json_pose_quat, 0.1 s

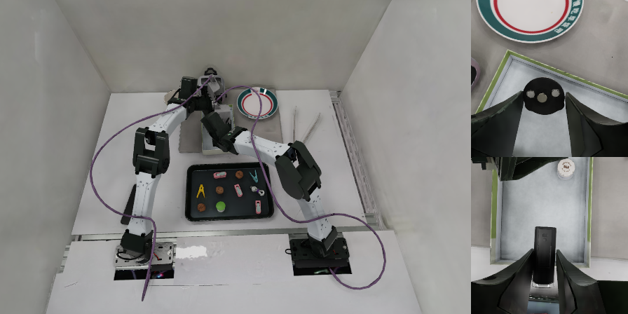R 434 35 101, 76 8 -65, 9 -100 -2, 25. L 575 33 100, 34 -83 -44, -92 -40 5, 46. Camera -160 4 969, 50 -2 -87, -3 -100 1
{"right": {"position": [0.434, 0.035, 0.101], "rotation": [0.028, -0.908, -0.035, -0.417], "gripper": 0.025}, "left": {"position": [0.575, 0.033, 0.100], "rotation": [0.306, 0.718, -0.454, 0.430], "gripper": 0.046}}

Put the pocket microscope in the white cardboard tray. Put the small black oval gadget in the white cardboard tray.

{"right": {"position": [0.455, 0.054, 0.088], "rotation": [0.005, -0.907, -0.016, -0.422], "gripper": 0.000}, "left": {"position": [0.613, 0.021, 0.094], "rotation": [0.282, 0.725, -0.439, 0.449], "gripper": 0.029}}
